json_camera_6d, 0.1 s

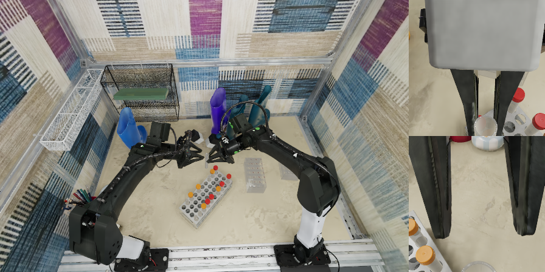R 20 94 789, -85 46 25, -21 -74 64, 14. L -18 70 753, 85 12 52, 27 75 -61, 28. Camera 887, -1 -63 -78
{"right": {"position": [0.020, 0.094, 0.789], "rotation": [-0.485, -0.491, -0.724, -0.211, -0.737, 0.642], "gripper": 0.014}, "left": {"position": [-0.018, 0.070, 0.753], "rotation": [0.462, -0.653, -0.601, 0.267, 0.748, -0.608], "gripper": 0.028}}

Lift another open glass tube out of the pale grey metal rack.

{"right": {"position": [0.060, 0.091, 0.788], "rotation": [-0.484, -0.540, -0.688, -0.066, -0.762, 0.644], "gripper": 0.011}, "left": {"position": [-0.028, 0.097, 0.725], "rotation": [0.424, -0.723, -0.546, 0.423, 0.691, -0.587], "gripper": 0.030}}
